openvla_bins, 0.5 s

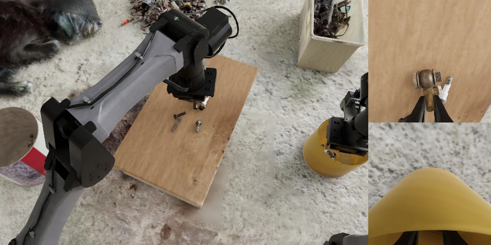R 382 60 706, 3 39 92, 96 23 -13, 31. L 28 -62 686, 13 34 93, 98 9 -17, 13. Camera 723, -1 -46 -89

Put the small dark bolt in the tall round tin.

129 128 128 128 129 129 83 125 128 128 127 136 144 19
